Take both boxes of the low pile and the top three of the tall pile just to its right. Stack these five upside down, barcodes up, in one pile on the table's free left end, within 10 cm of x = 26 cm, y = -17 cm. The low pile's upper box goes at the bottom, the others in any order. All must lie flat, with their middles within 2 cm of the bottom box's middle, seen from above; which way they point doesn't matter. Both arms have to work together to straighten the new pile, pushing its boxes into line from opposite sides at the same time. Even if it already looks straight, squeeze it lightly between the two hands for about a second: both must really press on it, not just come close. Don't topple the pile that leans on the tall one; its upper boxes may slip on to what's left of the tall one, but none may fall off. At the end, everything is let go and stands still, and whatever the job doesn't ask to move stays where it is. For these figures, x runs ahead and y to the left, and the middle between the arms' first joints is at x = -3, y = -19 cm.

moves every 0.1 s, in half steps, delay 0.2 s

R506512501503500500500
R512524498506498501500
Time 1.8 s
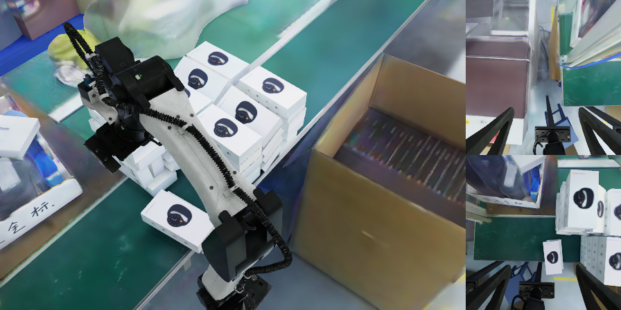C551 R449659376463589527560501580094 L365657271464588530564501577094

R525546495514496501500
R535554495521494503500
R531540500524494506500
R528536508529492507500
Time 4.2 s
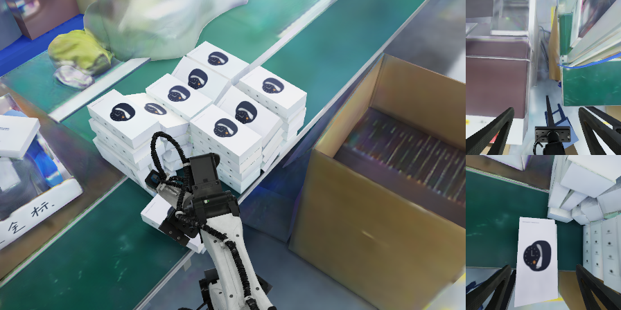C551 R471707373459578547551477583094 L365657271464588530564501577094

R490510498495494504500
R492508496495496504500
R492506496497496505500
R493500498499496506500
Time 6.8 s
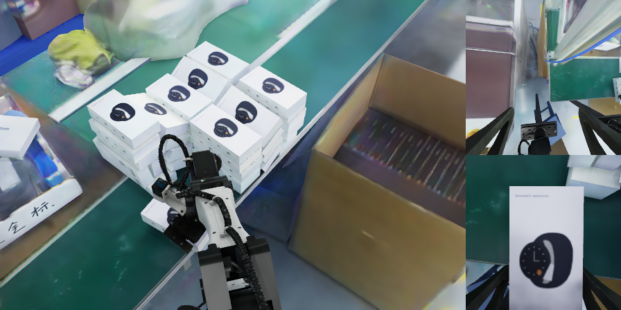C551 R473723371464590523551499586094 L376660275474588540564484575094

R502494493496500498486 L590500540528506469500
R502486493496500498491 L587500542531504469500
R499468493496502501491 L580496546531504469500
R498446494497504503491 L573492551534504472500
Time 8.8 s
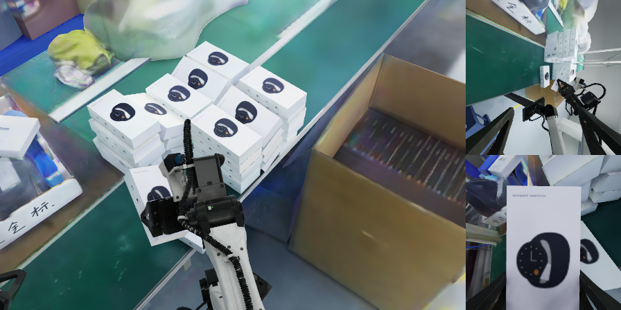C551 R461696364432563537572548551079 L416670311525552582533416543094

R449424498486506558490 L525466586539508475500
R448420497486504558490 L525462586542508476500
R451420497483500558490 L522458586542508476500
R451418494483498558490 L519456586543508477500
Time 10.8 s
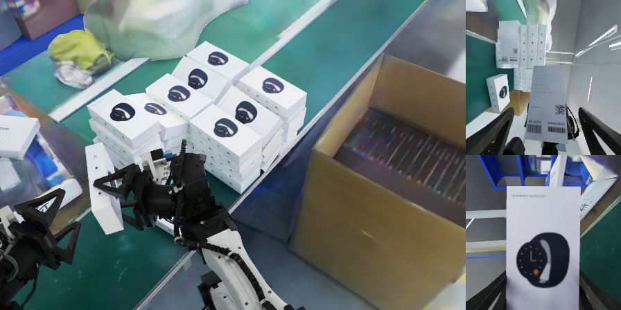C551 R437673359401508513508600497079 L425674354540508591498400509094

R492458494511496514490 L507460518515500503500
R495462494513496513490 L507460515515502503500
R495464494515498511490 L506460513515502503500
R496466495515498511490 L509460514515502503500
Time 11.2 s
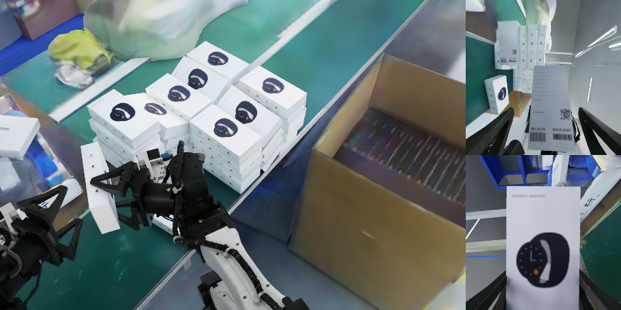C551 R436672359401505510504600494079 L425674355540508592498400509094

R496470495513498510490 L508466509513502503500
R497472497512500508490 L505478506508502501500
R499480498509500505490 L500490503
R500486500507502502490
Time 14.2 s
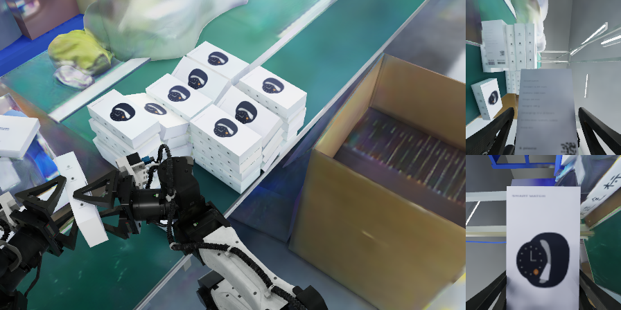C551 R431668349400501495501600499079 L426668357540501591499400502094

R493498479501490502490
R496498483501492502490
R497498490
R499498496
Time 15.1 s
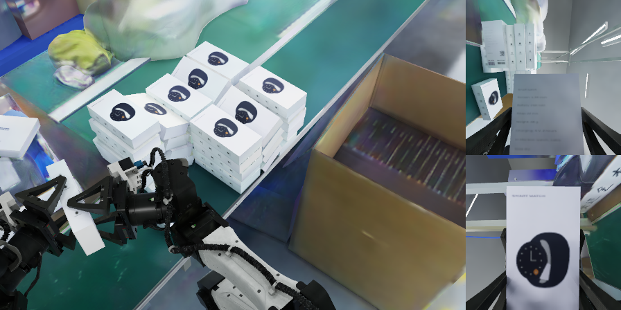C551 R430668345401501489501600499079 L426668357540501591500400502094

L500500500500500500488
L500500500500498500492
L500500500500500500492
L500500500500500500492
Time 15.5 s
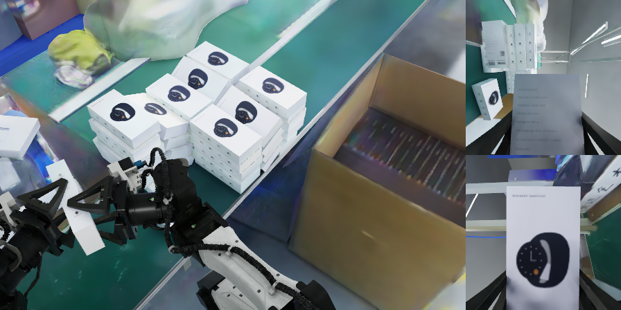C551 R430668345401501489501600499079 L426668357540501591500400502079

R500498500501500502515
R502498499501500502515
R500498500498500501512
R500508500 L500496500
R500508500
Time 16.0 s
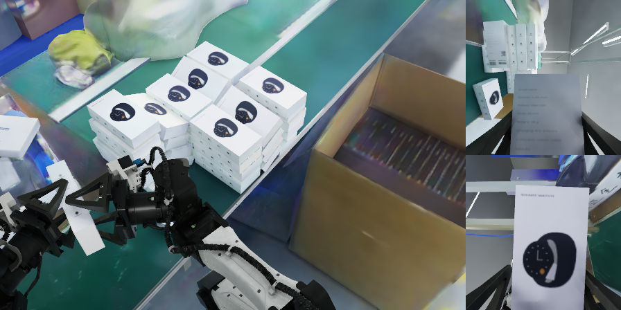C551 R430667345401499489499600502093 L426668357540502592500400502079

R500508500 L500496500
R508508509496504498500 L497496490
R517508517497508497500 L491498479
R530512530502514496500 L486506465497498505490
R542516541508522494500 L482514453491496510490
R544526541518526490500 L478532445481492521490
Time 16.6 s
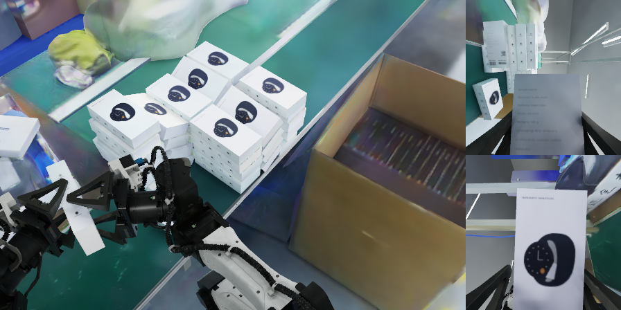C551 R431667346400499491499600501094 L426668357540502592500400502079

R543538537524526485500 L478552448470490527490
R537556529528522477500 L483562454466490534490
R533566524530520473500 L482570460464488538490
R531570521531518469500 L478574464462486539490
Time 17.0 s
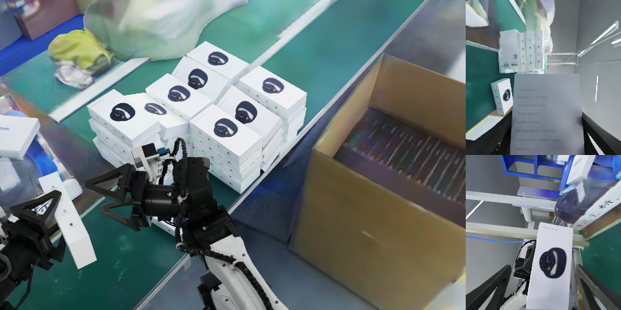C551 R438665354400499507500599515094 L423671351536513592509401511079

R531568521533520468500 L478570467462484542490
R532568523533520465500 L478560467463484543490
R533568524533520462500 L483546470467486545490
R535568526534520459500 L485536473470488546490
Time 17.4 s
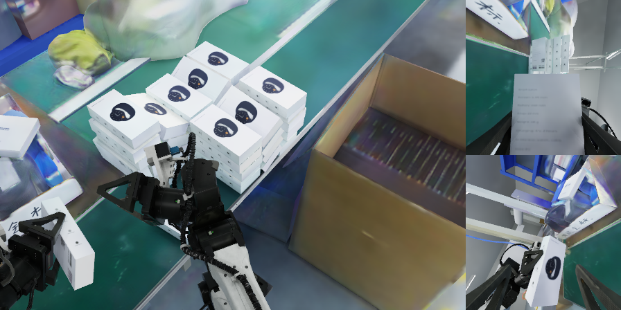C551 R443671357402506517512593534094 L419685346525539589525409533079

R536564525534520456500 L481532474472488544490
R536562525535516455500 L478534474472486544490
R539562525534516453500 L477538475470484546490
R539566525532512450500 L478542477469484544490
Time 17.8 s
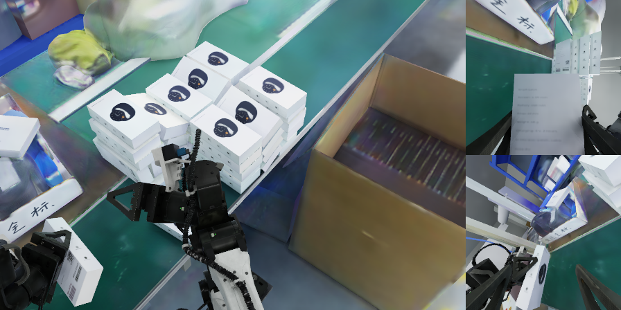C551 R447677361406516529530581550094 L417695342510559580540424551079

R539568522530510449500 L475548476466484544490
R538566521529508447500 L471558477463482543490
R539568519526506444500 L470566476462482545490
R539570519524504444500 L470568473462482545490
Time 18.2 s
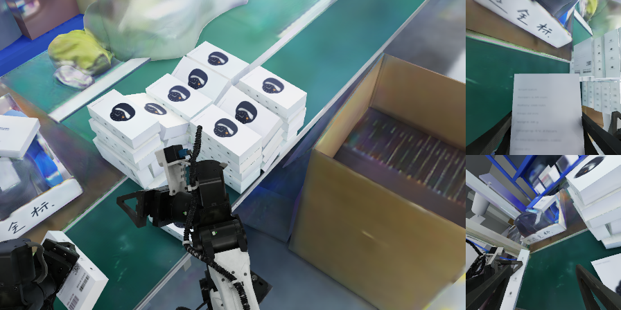C551 R452683366412527540548562562094 L415702338493571570551442564079

R542570520522502442500 L470564470462482545490
R544570518520500442500 L470558473465482542490
R542568517520496442500 L470554473466482541490
R541566515518494441500 L473550473470484536490
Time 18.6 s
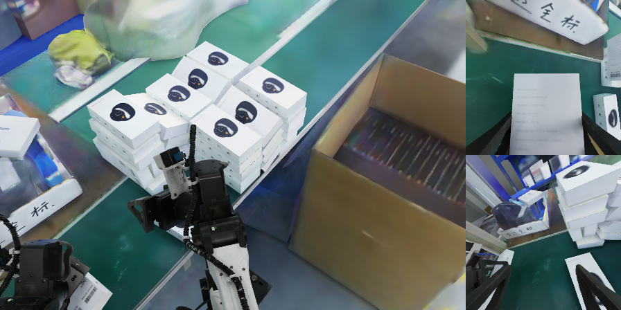C551 R456690370421539548561538569094 L412713335474580554556467576079

R541566512517492439500 L477544475473486530490
R541566512514490439500 L481536477479490522490
R543564511513486440500 L485532479483492517490
R542564510510484440500 L489530481485492513490
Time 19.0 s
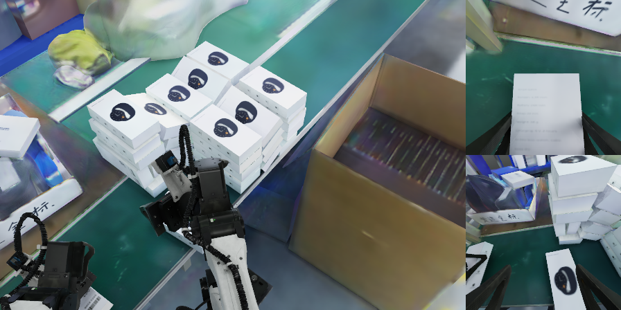C551 R461697375432551553566512574094 L410722332460582541556486582079

R542564507508482441500 L493532479485494510490
R541564505502482443500 L496534480485494507490
R537562501499482449500 L495530481485494507490
R532552497495486460500 L495524481487494506490
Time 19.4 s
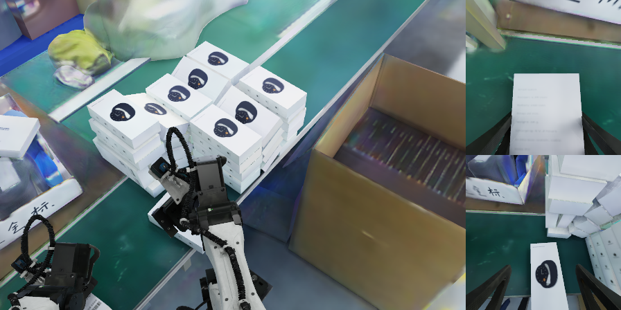C551 R465704378443563553561489578094 L409726331457583536556493583079

R525544492493488470500 L496520483488494507490
R519538489490492475500 L496516483489496506490
R518534487489494481500 L496516483489496506490
R515532487489496483500 L496516483489496506490
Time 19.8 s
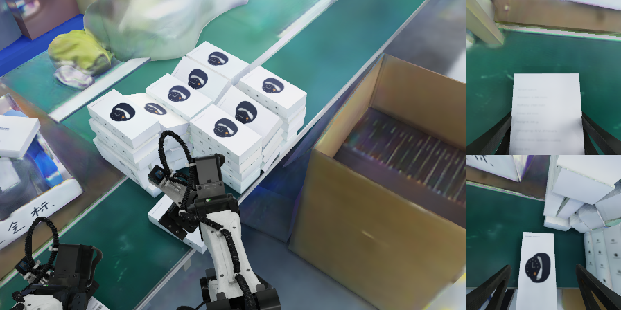C551 R468711380452572550553478582094 L409729330457584533556496583079

R515528487489496486500 L496516483489494506490
R511528485487496487500 L496518483489494506490
R510528484484498490500 L496520480489496506490
R508526485485498492500 L496520480488496505490
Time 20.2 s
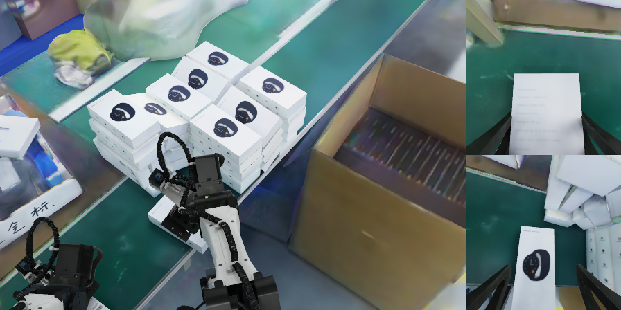C551 R470715380455576547550478584094 L409729331456584533555496583079

R508520485488500492500 L498520478488496505490
R508514485489500493500 L498520478488496505490
R508512488492500494500 L498520478488496505490
R507510486491498495500 L498520478488496505490
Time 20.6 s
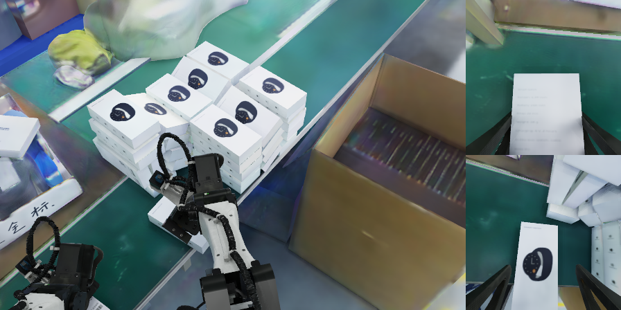C551 R470717379457579544550480584094 L409729331456583533555497583079

R507510486492498496500 L498520478488496505490
R507512486492498496500 L498518478490496503490
R504512483492498496500 L497516481492496499490
R504512483490500498500 L497516481493496501490
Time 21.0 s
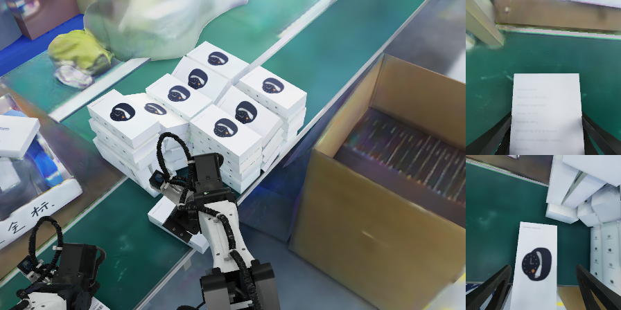C551 R470717380457579544549479585094 L409730331454583532556498583079

R504510486490500498500 L497516481493496501490
R504508489493500498500 L497514481493496501490
R501504494 L499514483494498499490
L499514483494498499490
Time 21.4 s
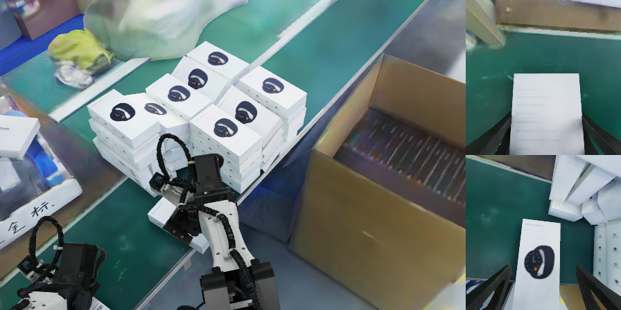C551 R471718378458581542548481586094 L408730331454583532555499584079

L500514484494498499490
L500514484494498499490
L500514484494498499490
R506514498493504498500 L501512492493500498516
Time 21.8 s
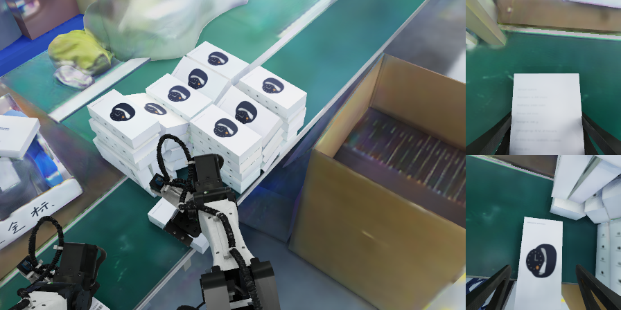C551 R471719377458581540548482586094 L408730330453583531554499584079

R510528497485506497500 L502508499493500498516
R517548489475508495500 L501504502494500499512
R521558485468510493500 L502490509
R522558482466510494500 L501486507
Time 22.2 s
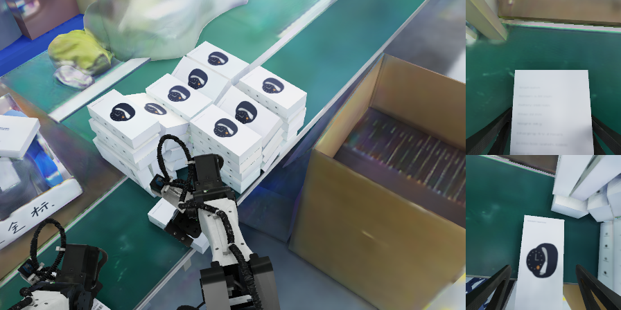C551 R471721377459583537548485586094 L408732329453584528553502585093

R520550483471510496500 L501482507504502499500
R512528490483506498500 L501470507507502499500
R506512495493504501500 L502458509512502498500
L502436509519504497500
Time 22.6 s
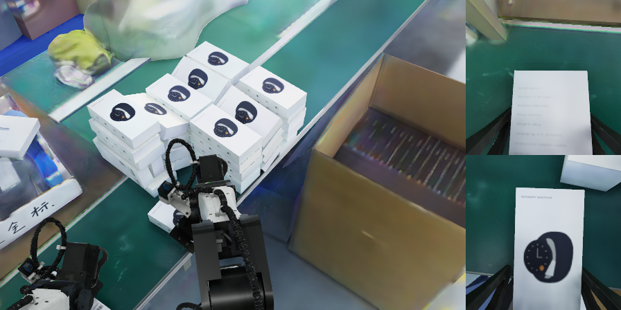C551 R475730374464591523552499585094 L408732329453584527553502585094

L502414509526504497500
R500502500500502500476 L505396512535504495500
R500502500500502500476 L505394509535506492500
R499494498498500501487 L511408507534508488500
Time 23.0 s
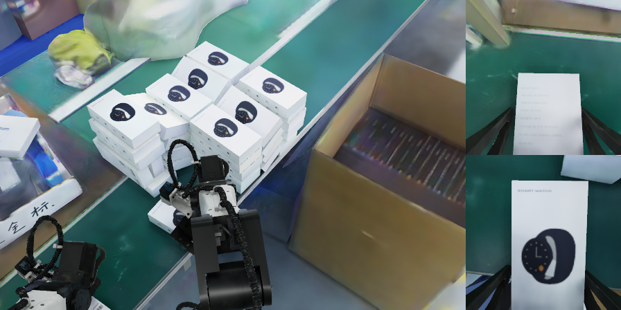C551 R475731374465591522553500585089 L408727330453582532553497585094

R499486498498500501491 L514416507533510483500
R497466497500502503491 L518426509533512478500
R495446497501504504491 L518428516537514472500
R489428496503510513490 L517430520537514469500
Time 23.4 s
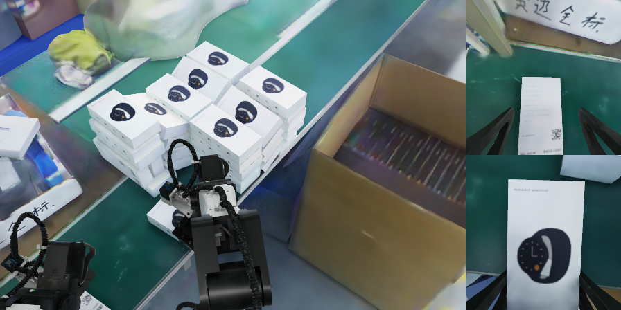C551 R475731373465591521553501585080 L410715330458580543554484583094

R482422491503516519490 L522430526540516470500
R475428482500524528490 L526426531541518468500
R465434474497530537490 L528424531544518469500
R458438475494532546490 L527420532546518467500
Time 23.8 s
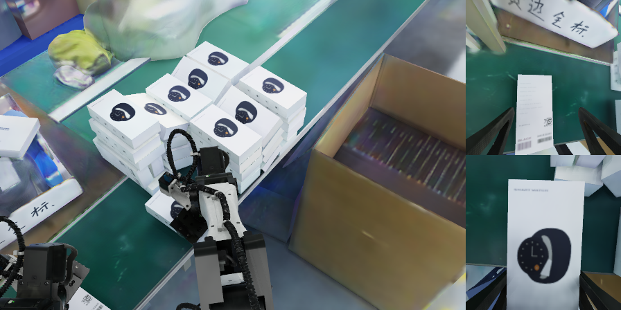C551 R475721374464589526557499582080 L411710330470580552553469579094

R454438476492532550490 L525416534548518468500
R451440478491532555490 L525412534548518468500
R450440477489530556490 L525410534550520469500
R448442478489526559490 L527406535551520468500
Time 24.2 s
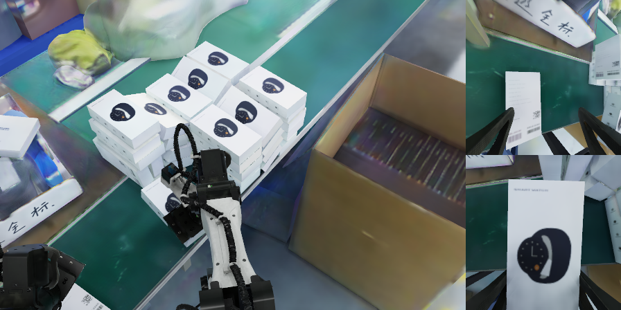C551 R472712371455582534569509572080 L414706332483577561550453573094

R447444477486524558490 L527404535551520468500
R444446474485518560490 L528400534553520469500
R444448474482516559490 L527398532554520471500
R444448476480512561490 L526396531554520471500
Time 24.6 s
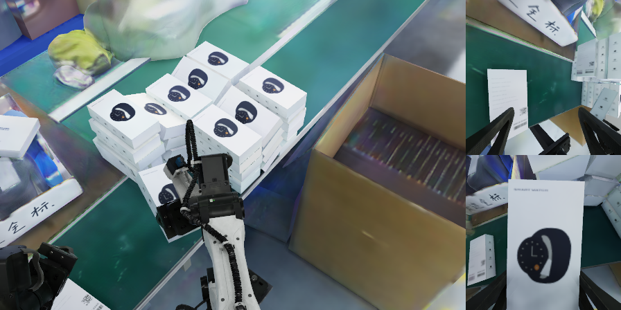C551 R467703369442571541576527559080 L416701335498571571543437564094

R444446479480510563490 L524392529554520471500
R443442485481506562490 L524388529557520471500
R442436486483504564490 L526386528557520471500
R440432487481500562490 L525384526558522473500
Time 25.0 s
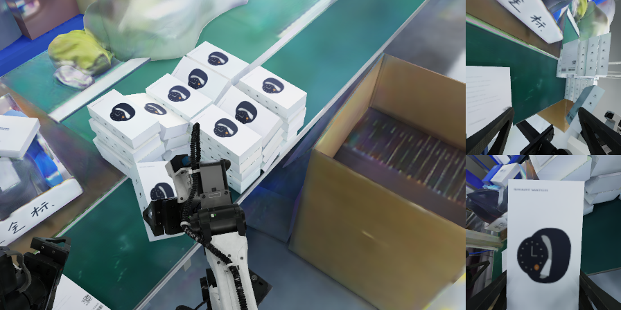C551 R461697365430559541572552547080 L417696338510561579534423554094

R442430486481496562490 L523380525559522474500
R443428488480494561490 L522382523558522476500
R444426486482492559490 L522388521555520475500
R443424485480488558490 L519392520555520475500
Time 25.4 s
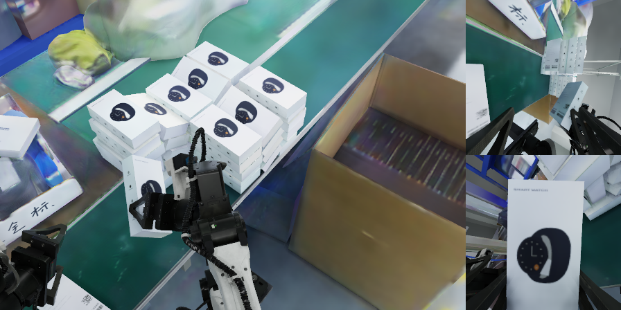C551 R455690363419545538557574535080 L419688342522546586522412541094

R443422485479484556490 L518400519552520475500
R445420483478482555490 L519408523549520478500
R445422483477478553490 L523408525549520480500
R448428484477476548490 L525410526545518486500
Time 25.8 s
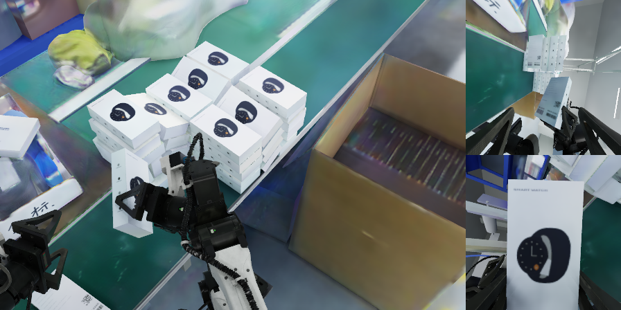C551 R448683361410530531537590523080 L421681346530528591509404527094

R453432484482476544490 L526412525543516493500
R460436484488478539490 L524410522541514497500
R468440483494480534490 L525408521540514501500
R475446482497482528490 L528406521539514504500
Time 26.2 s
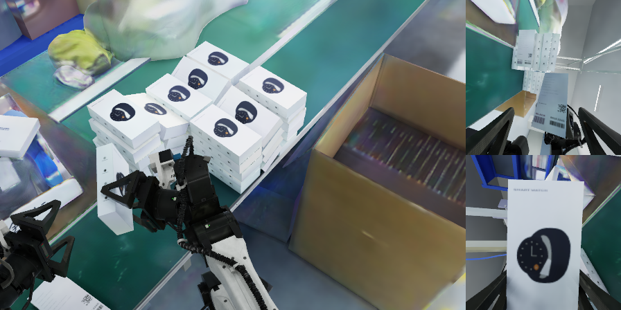C551 R441677360403517520519598508080 L421680351535518592498402520094

R478452482499484524490 L527408517538512508500
R480458483502484522490 L526414515535512508500
R485466482505486519490 L523420509533510509500
R487470485506488516490 L519422510533508509500
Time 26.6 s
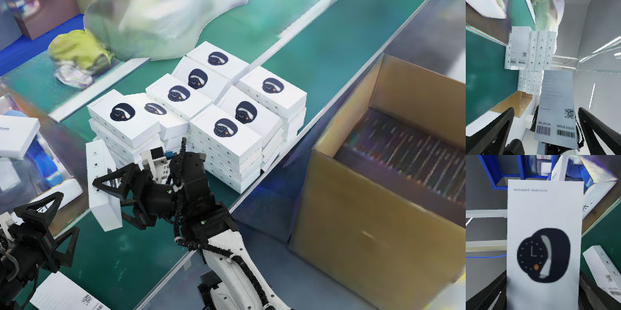C551 R438672359401509514509600499080 L423678354537514592495402517094

R487472482506488516490 L520426512532508510500
R489474483507488515490 L517424512532508510500
R492478484510490512490 L515424508532506510500
R494480487512492511490 L511424504530506509500
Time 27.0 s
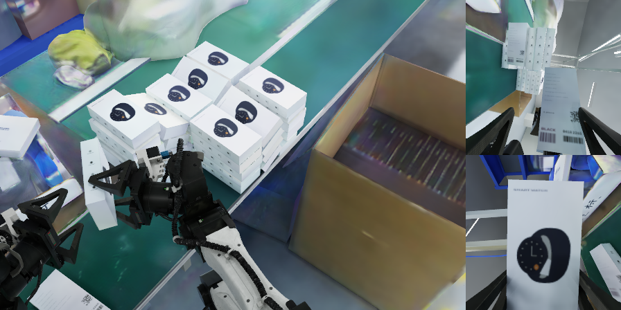C551 R436670358401505511505600495080 L425677356538513592495401516094

R496482485513492510490 L510426502530506509500
R496484485513492510490 L510426502529506510500
R496486485512492508490 L510426502530506511500
R497484487512494508490 L510432500529504510500
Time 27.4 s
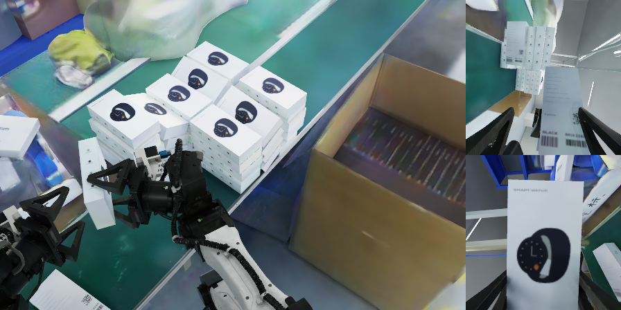C551 R436669358401504510503600495080 L425677357539512591495401515094

R499482493511496507490 L509446495523504509500
R500486497509498505490 L508460494518504509500
R500490500505500503490 L505470493512504505500
R500496500 L505476493508502504500
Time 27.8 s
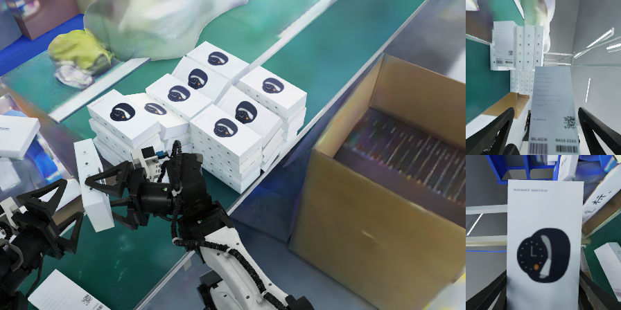C551 R435668357400501507501600498080 L425671358539506592497400508094

L503480495507502502500
L502486496
R500504503 L502490496
R500502503
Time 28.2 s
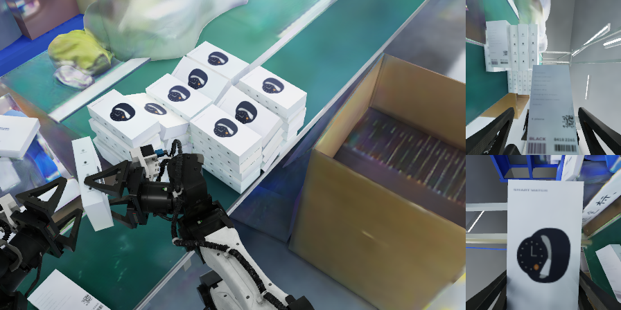C551 R435667356400500506500600500080 L426669357540503592499400503094

hold
L500504500
L498506501
L498506501
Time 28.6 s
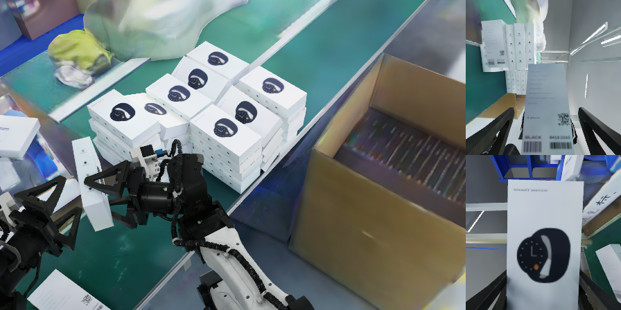C551 R435667356400500506500600500080 L426667357540501591499400502094

L498506501
L498506501
L498506501
L498506501
L498506501
L498504501
L500504500
R495502491500496500490 L500502500
R489500481500490500490 L500500500500500500500
R484500469500486500490
R483500464500484500490
R486498467501486502490
R492500481500492500490
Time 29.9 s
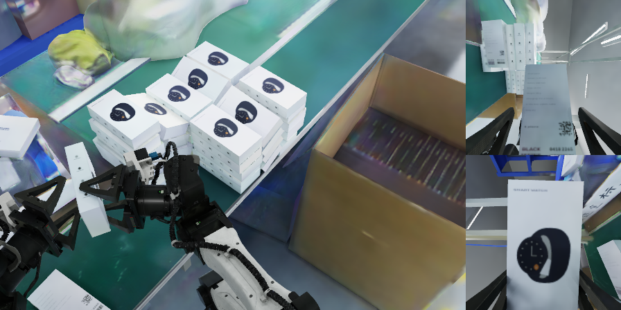C551 R433668352400500500500600500080 L426667357540501591499400502094

R496498485501494502490
R495500488503494500490
R494500484502494499490
R494500484502492499490
